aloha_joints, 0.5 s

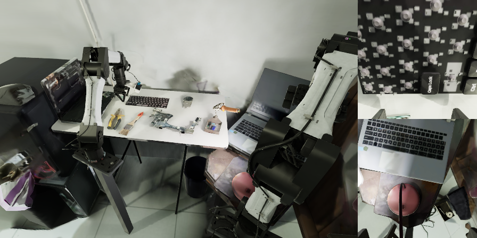R joints -13 76 96 -83 -5 -11, 273 -360 312, 47 -3 -88, -3 -100 1, 95. L joints 26 137 112 -66 0 94, 409 506 19, -2 -1 -100, -93 -36 2, 62. Camera -290 -236 663, 67 36 -65, 47 -88 0
[0.449, 2.384, 1.947, -1.155, 0.002, 1.649, 0.65, -0.234, 1.325, 1.683, -1.446, -0.084, -0.192, 1.00]

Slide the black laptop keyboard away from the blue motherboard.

[0.449, 2.392, 1.940, -1.139, 0.002, 1.649, 0.65, -0.234, 1.325, 1.683, -1.446, -0.084, -0.192, 1.00]
